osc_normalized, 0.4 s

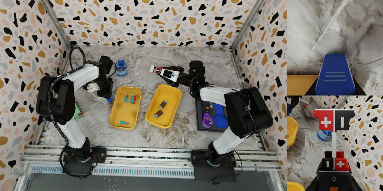R 392 -74 165, 55 79 -28, 74 -29 61, 44. L 319 225 62, 6 -2 -100, 100 -3 6, 44. Camera -136 0 842, 50 3 -87, 3 -100 -2

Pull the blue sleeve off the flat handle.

[0.000, 0.000, 0.000, 0.000, 0.000, 0.000, 0.37, -0.005, -0.001, 0.002, 0.004, -0.002, 0.006, 0.36]
